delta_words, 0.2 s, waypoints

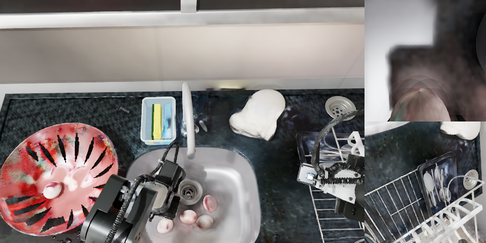R 298 600 204, 2 88 47, 24 -46 85, 56. L -72 1054 278, -1 99 11, 96 4 -26, 47. Camera 912, -1 87 49, 100 1 0

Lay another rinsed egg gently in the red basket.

R right 0 tipaway 0 open 1 L right 2 up 6 away 11 tipaway 1 tipright 1 close 8
